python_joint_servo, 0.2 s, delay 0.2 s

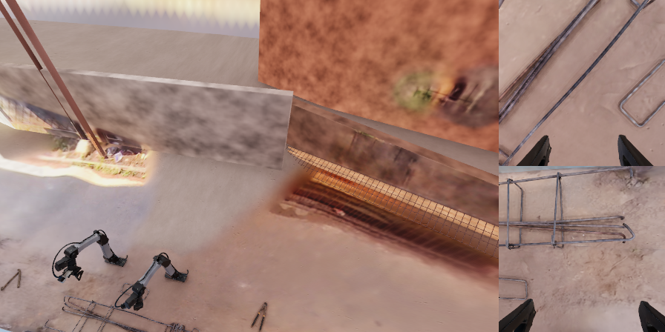R joints -14 78 100 -84 -7 -11, 280 -356 329, 47 1 -88, -1 -100 -2, 93. L joints -18 91 82 -62 11 30, 326 172 192, 25 -29 -93, -76 -65 0, 62. Camera 646 1150 2292, -68 -16 -71, -22 98 0
right.servo_j([-0.241, 1.366, 1.738, -1.471, -0.125, -0.195])
right.gripper.move(0.093)
left.servo_j([-0.312, 1.581, 1.424, -1.079, 0.196, 0.523])
left.gripper.move(0.062)

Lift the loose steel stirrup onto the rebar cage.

left.servo_j([-0.559, 1.688, 1.250, -0.824, 0.285, 0.721])
left.gripper.move(0.050)
